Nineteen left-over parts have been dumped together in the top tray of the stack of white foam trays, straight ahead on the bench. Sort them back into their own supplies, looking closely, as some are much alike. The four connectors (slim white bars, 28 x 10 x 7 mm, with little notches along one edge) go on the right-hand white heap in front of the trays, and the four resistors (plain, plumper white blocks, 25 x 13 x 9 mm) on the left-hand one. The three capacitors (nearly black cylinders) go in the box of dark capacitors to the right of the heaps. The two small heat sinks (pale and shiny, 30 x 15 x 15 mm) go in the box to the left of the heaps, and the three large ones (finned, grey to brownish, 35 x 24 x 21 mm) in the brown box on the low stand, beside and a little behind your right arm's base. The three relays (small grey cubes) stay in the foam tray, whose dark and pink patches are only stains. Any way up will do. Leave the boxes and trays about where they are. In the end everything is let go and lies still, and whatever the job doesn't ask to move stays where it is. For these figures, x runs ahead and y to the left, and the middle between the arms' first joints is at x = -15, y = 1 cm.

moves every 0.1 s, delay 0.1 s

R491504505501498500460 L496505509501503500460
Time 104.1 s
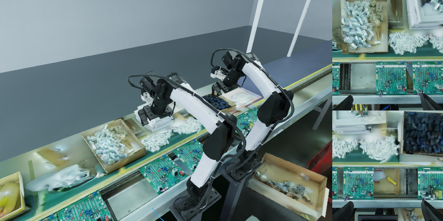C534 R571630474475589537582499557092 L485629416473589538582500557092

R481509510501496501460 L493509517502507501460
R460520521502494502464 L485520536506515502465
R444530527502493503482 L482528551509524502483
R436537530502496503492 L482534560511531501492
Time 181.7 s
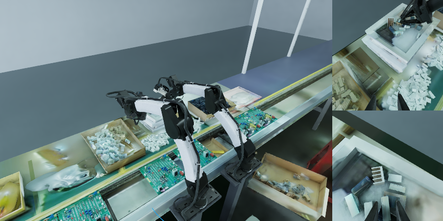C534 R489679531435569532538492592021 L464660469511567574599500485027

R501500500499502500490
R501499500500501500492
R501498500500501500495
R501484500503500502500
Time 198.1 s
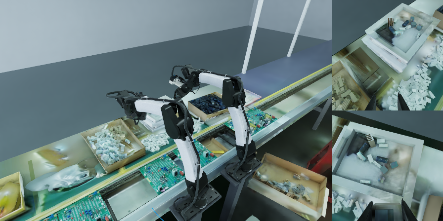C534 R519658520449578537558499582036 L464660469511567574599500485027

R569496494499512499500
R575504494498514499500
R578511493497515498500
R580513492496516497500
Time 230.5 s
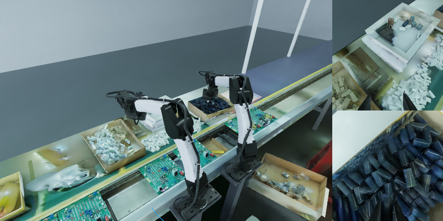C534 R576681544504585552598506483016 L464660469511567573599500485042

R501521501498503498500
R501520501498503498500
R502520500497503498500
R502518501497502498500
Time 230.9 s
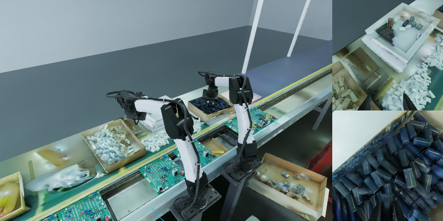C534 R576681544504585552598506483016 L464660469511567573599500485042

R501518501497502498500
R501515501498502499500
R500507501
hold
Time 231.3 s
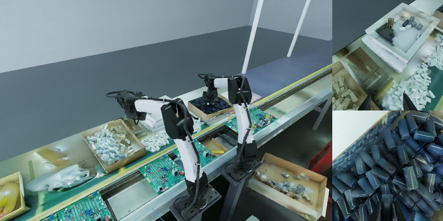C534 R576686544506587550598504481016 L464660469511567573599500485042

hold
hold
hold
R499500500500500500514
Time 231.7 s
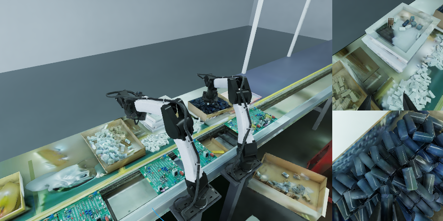C534 R577686544507586550598504480016 L464660469511567573599500485042

R499501500500500500513
R499500500500500500508
hold
hold
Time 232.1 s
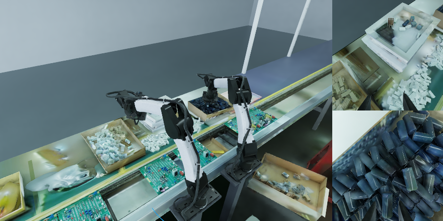C534 R577686544507586550598504480028 L464660469511567573599500485042

hold
R498488499
R498476499
R486453500503493500500
R473431504509487501500
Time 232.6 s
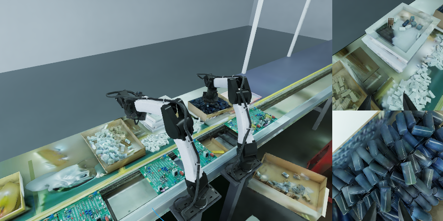C534 R576684542507588546598502480028 L464660469511567573599500485042

R450436502513476502510
R433445497516468502510
R423458494518462503505
R422473487517459503500
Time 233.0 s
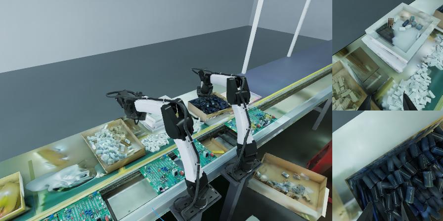C534 R557671544493580559600504506037 L464660469511567573599500485042

R426485483514457502500
R429488482514457501500
R427484483515456502500
R424484482516456503500
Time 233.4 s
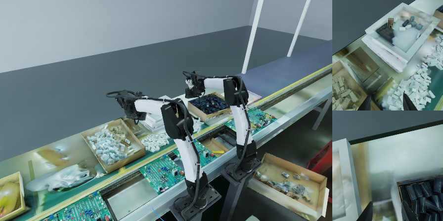C534 R534670541466570563589502545037 L464660469511567573599500485042

R420489482515456503500
R418498481514456503500
R416500483513459504500
R416491484513461505500
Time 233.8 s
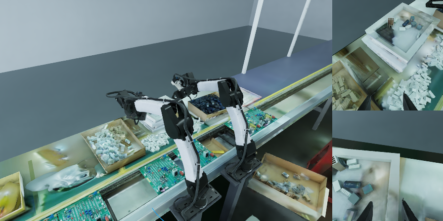C534 R509672537440561552564497577037 L464660469511567573599500485042

R420484486511468506500
R426483486508474505500
R441491487505482503500
R454498490504487503500
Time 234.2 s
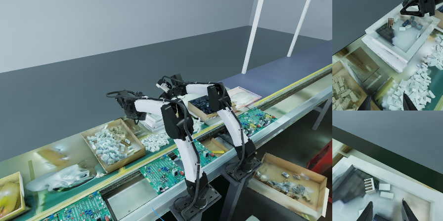C534 R484671534426555539542492591037 L464660469511567573599500485042

R473502494502491502500
R486503498502494502500
R494497500502495502500
R496491500502496502500
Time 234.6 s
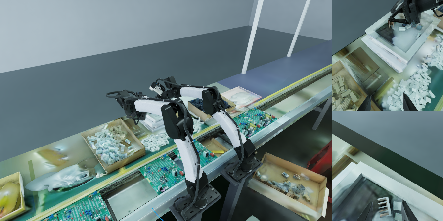C534 R478675532425555535538492592037 L464660469511567573599500485042

R496489500502496503500
R496488500502496503500
R496489499502496502500
R496489499502496502500
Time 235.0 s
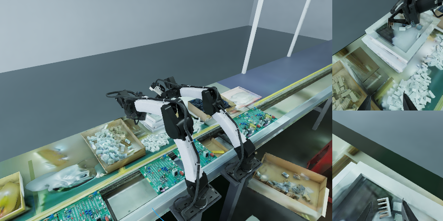C534 R478675532424554535537492593037 L464660469511567573599500485042

R498492499502497502500
R499497499
hold
hold
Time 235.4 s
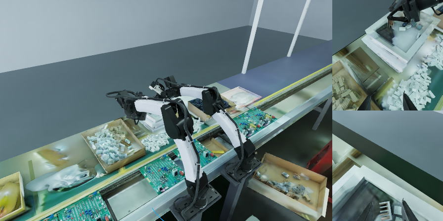C534 R477673532422553534534491593037 L464660469511567573599500485042

hold
hold
R502501501
R502501501
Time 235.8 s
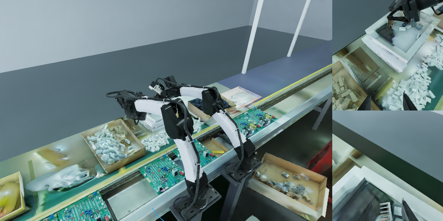C534 R476672532422552534534491594037 L464660469511567573599500485042

R502501500
hold
R501502499
hold
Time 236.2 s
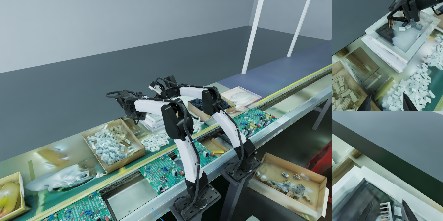C534 R477673532422553534534491594037 L464660469511567573599500485042

hold
R500498501
R500497501
R500497500
R502505501499500499500
R503513502498500498500
R503519502497500498500
R502524501496500497500
R502528500496500497500
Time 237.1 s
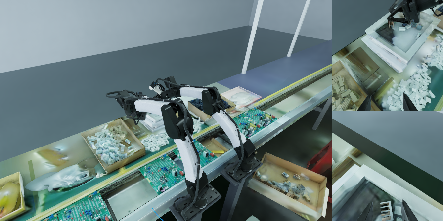C534 R477674532422553533534491594037 L464660469511567573599500485042

R502529500496500497500
R502522500497500497500
R501516501498500498500
R501514501
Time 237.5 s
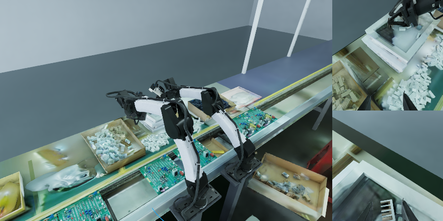C534 R477677531423555532534492594037 L464660469511567573599500485042

R501514501
R501514501
R501514501
R501514501
R501512501
R501507501
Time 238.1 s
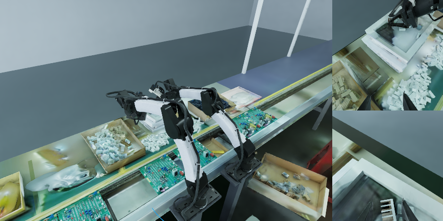C534 R477680531424556532534493594037 L464660469511567573599500485042

hold
R501497501
R501497501
R501497501
R500497501
R500497501
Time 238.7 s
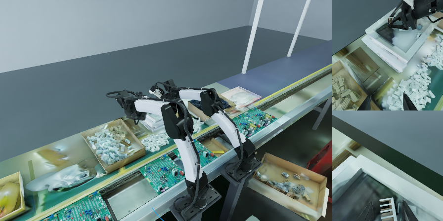C534 R477681532424557532534493594037 L464660469511567573599500485042

R500497500
R499497501
R499497500
R499497500
R499497500500500501495
R499497500500500501495
R499497500500500501490
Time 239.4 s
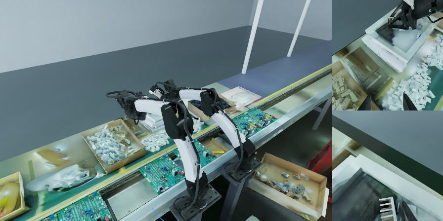C534 R477681531424557531534493594033 L464660469511567573599500485042

R499496500500500500490
R499496500500500501490
R499496500500500501490
R500485500502500502490
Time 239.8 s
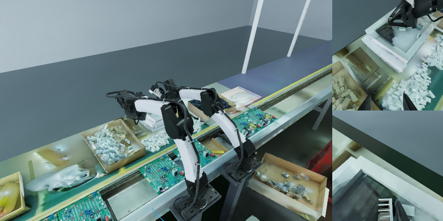C534 R477680532424556532534493594022 L464660469511567573599500485042

R500470500504500503491
R501454499506500505495
R501438499508500507495
R507435496507500506495
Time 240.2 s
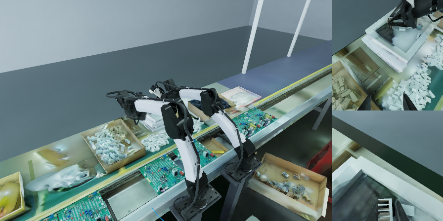C534 R477678532423556532534493594021 L464660469511567573599500485042

R512437494506500504505
R527451488502501498500
R539469483498501493500
R548483479496501488500
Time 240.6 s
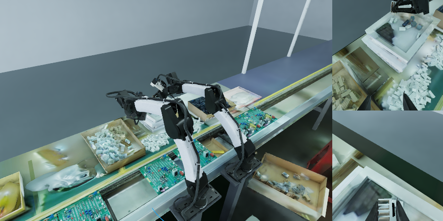C534 R483666529424556533535492593021 L464660469511567573599500485042

R552487479495502485500
R552488479496502485500
R552486480497502485500
R546487483499502488500
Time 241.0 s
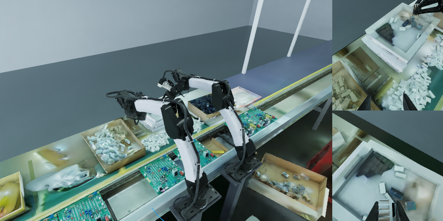C534 R500666522436573526535497594021 L464660469511567573599500485042

R540488486500502491500
R530493489501502493500
R522496490501501495500
R514496492502501497500
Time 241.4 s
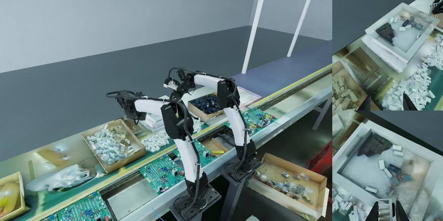C534 R509665519442578526537496593021 L464660469511567573599500485042

R510494493
R508490495
R506488496
R506488496
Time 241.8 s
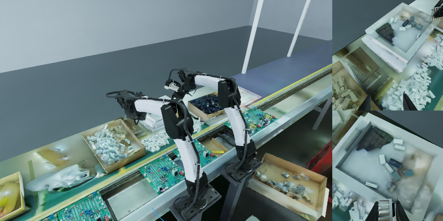C534 R510667518444579525537497593021 L464660469511567573599500485042

R506488497
R504489498
R503493499
hold
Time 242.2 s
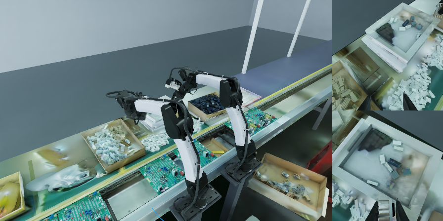C534 R511663517443578528537494593021 L464660469511567573599500485042

R501503500
R500503500
R500502500
hold
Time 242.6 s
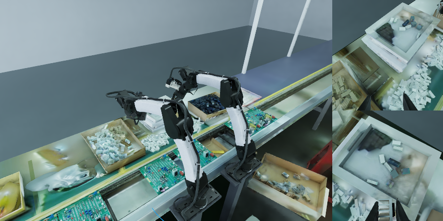C534 R512663517444578528537494593021 L464660469511567573599500485042

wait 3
R508496500
R516491500499502500500
R536488499499506500500
R553484497500509501500
R567485497501512501500
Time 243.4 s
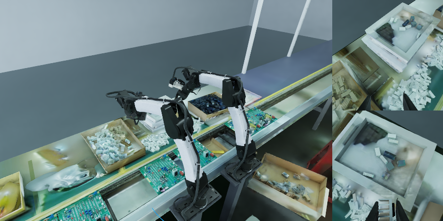C534 R522663517447579530543495590021 L464660469511567573599500485042

R573488499501513501500
R577495497499515500500
R578499496498516499500
R579501494498518499500
